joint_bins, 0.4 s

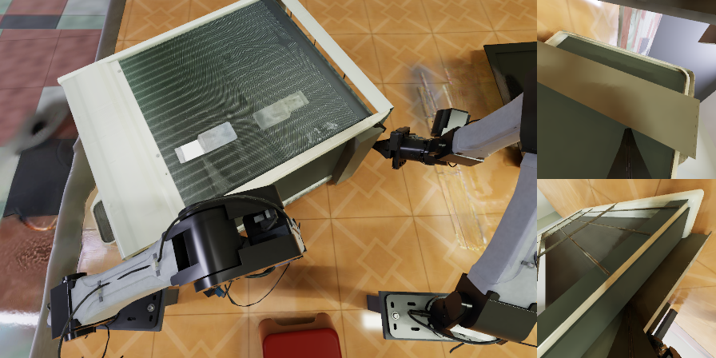R joints -14 145 64 14 -55 62, 421 -271 216, 41 74 -53, -71 -10 -69, 0. L joints -69 153 75 -79 -33 85, 144 188 259, 24 92 -32, -22 37 90, 0. Camera 54 0 887, 36 2 -93, 3 -100 -1

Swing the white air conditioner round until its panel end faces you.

131 129 130 120 110 124 0 130 129 122 129 134 136 0
